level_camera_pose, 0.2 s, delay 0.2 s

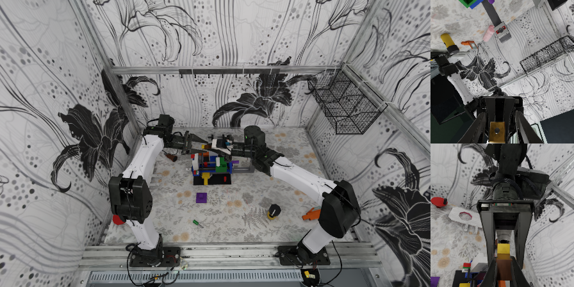R -23 573 460, -96 17 24, 13 -49 86, 16. L -51 598 482, 96 29 2, 14 -50 85, 33. Camera 895, 0 77 64, 100 1 0
R494643365404517524513451586016 L487650371596529502514450585033

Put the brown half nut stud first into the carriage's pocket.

R495644366404517524513450586000 L484648370596529502514450586034
